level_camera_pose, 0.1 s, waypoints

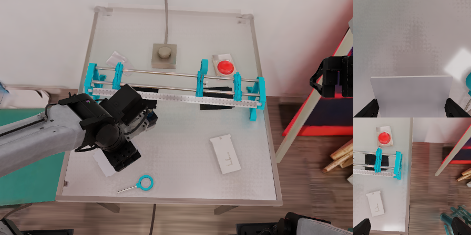R 330 394 274, -3 88 47, 100 1 4, 95. L -112 645 216, 7 99 11, 58 5 -81, 77. Camera 701, 4 90 43, 100 -5 0
R582599318497588547600501504095 L472661304507599511558505419077

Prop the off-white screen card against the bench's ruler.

L478660309514594531569513429067
